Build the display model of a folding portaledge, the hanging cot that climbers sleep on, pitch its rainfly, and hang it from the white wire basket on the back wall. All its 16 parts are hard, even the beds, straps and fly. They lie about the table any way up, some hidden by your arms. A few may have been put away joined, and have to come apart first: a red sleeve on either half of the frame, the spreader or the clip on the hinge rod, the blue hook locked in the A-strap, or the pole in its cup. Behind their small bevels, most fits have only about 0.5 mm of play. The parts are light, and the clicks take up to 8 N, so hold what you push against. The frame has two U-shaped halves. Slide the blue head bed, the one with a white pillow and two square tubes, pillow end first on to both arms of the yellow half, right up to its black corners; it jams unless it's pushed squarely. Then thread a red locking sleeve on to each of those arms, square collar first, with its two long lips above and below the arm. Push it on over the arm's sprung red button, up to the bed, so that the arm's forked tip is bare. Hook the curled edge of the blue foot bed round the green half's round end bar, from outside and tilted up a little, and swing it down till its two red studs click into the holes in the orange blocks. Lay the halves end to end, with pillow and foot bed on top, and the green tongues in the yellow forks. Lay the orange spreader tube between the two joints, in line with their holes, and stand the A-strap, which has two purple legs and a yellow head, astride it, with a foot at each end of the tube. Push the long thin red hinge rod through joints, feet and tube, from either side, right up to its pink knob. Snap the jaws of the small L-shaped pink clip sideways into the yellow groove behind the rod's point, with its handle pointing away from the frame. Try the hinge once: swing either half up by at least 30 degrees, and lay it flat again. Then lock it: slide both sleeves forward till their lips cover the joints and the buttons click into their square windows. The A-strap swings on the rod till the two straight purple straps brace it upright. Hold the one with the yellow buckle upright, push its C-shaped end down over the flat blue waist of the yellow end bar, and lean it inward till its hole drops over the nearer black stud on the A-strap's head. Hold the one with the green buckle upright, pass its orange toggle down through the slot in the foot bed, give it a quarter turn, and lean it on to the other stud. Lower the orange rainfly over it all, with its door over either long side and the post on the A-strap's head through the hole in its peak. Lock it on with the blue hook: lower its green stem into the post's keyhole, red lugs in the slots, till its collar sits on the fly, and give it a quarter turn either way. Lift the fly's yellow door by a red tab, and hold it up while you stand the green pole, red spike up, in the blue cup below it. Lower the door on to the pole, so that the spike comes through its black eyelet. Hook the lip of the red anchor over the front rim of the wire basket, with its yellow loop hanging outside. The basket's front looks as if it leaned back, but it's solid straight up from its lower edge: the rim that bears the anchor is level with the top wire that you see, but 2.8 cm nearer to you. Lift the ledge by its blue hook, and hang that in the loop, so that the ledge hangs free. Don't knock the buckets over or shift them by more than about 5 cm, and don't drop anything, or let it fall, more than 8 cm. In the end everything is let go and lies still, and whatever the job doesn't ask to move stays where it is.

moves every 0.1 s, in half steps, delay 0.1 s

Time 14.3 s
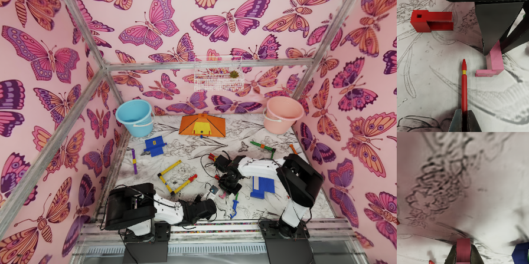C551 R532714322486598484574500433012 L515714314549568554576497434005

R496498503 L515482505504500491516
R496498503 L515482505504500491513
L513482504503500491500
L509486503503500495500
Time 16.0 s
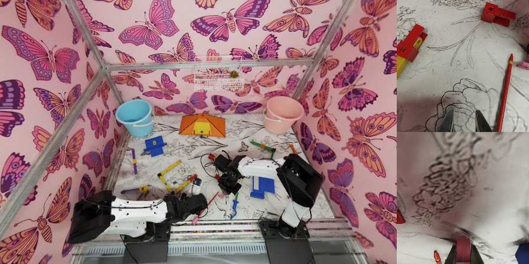C551 R532714323485598485574501433012 L496705317531577556592489464020

L432498516470456503500
L431498514470458501500
R502478500 L433498512468458502500
R502454500 L433496512468458502500
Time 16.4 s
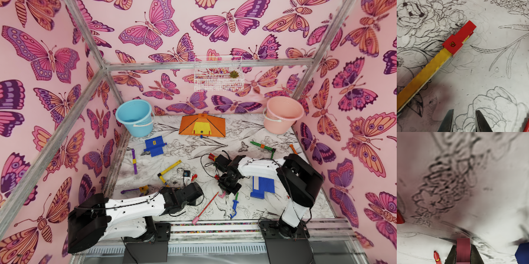C551 R532714323485598485574501433012 L485705323517584552599487490020

R489436498502492500490 L437496509470458501500
R475432496502484502490 L437498509470458501500
R459448489502470500490 L434500508468460502500
R447464479499458496490 L434500508468460502500
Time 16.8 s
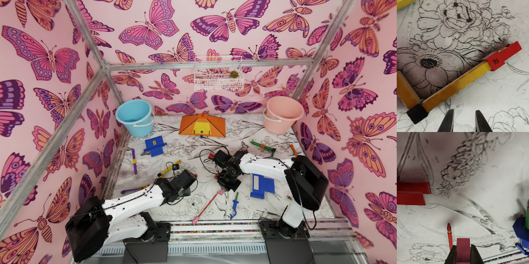C551 R528704324483598486576504435011 L475704329506590544598486516020

R441478476499450496490 L438498507467460500500
R439494478499450492490 L440498505467460500500
R444512480499448492490 L438494505467460500500
R442522482499448492490 L434492508465462500500
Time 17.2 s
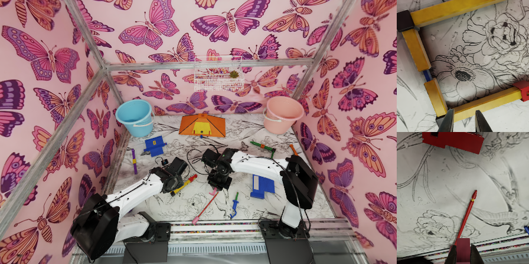C551 R516697322484598484589507455012 L464704335496595532591490541020

R440538484501448494490 L437476509476484502500
R438550485501448496490 L439464511484508503500
R439564487503448495490 L460458501494534503500
R437570489504448497490 L477456498501550504500
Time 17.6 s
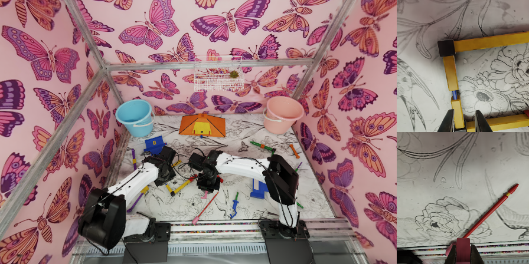C551 R505701320489598481598507480012 L453701341492597523584494554020

R458576493504462497490 L495458493507560503500
R479580498502476498490 L499458494509562503500
R494560503502488498490 L497458496511560502500
R497544505504494497490 L500460498513560502500
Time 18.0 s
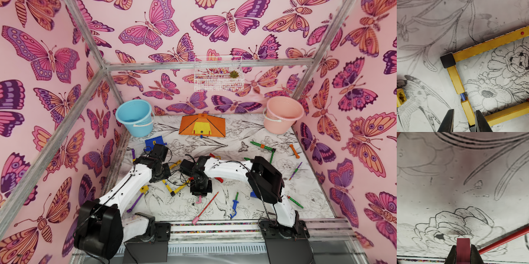C551 R498709319493598480600507498012 L451695342497595530594493532020

R500534502 L502460498513562502500
R502532502 L504460499514562500500
R504532499 L504460499514564501500
R504532499 L506458501514564501500
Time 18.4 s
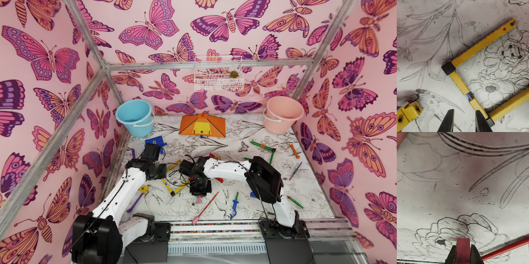C551 R497710319492598481600508499012 L449691342503593536600494507020

R504528497 L509454503516564501500
R504520497 L509452504516564499500
R500508498 L512464500512550498500
L514466498512548498500
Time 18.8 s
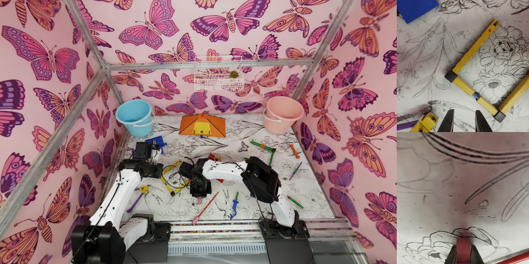C551 R498714319494598481600506500012 L448686343512591541598495482020

L515470495512544498500
L513466496512542498500
L516470497511532496500
L516468497511532496500
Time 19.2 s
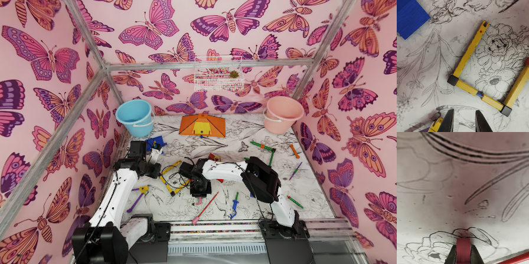C551 R498714319494598481600506500012 L448683344518589542594497465020

L513470496509532496500
L512466498511534496500
L514468498511534494500
L517476495507528495500
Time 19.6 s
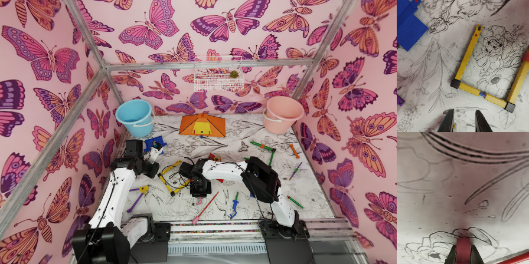C551 R498714319495598481600506500012 L447680344522587543589500454020

L519484493503520493500
L519486493501514494500
L517486493501510494500
L515486493503508493500
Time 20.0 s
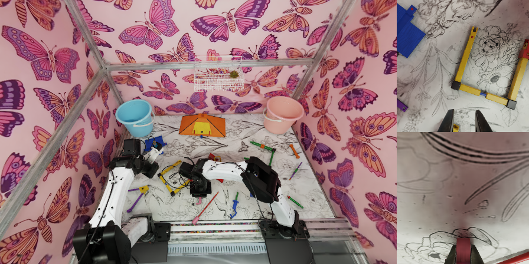C551 R498714319495598481600506500012 L447680344525587543586500448020

L515486493503508493500
L513488494501506494500
L509488496
L506492497
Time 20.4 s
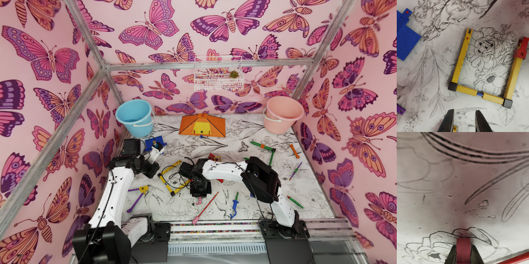C551 R498714319495598481600506500012 L449679343529586542584499446020

L502496498
hold
hold
hold
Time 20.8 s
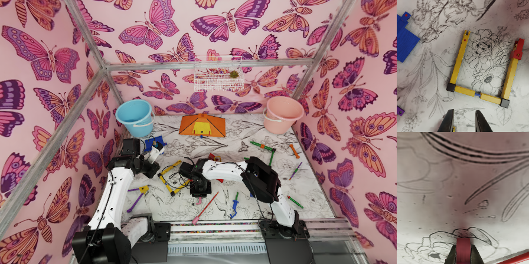C551 R498714319495598481600506500012 L449678343530586542583498445020

hold
R500492500498500502516 L504512497496484501500
R500484500496502503516 L507522493490470500500
R500486500496502503513 L506534491486458500500
R500486500 L504544487482450499500
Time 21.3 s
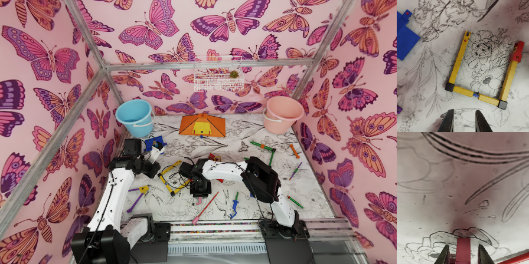C551 R498714319494598481600506500026 L450678343528586543586497450020

R502486500 L496548489480442502500
R502486500 L492546491482440501500
R503464506 L491544494482438503500
R504442513498502500500 L489544494482436503500
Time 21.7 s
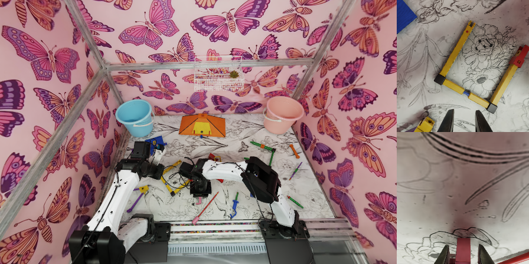C551 R498714319495598481600505500026 L453683341520590539595492469020

R505414517 L489544494483438505500
R504392520 L488546492483442505500
R511402514 L486540492487452504500
R522404508503492506500 L486542490487450504500
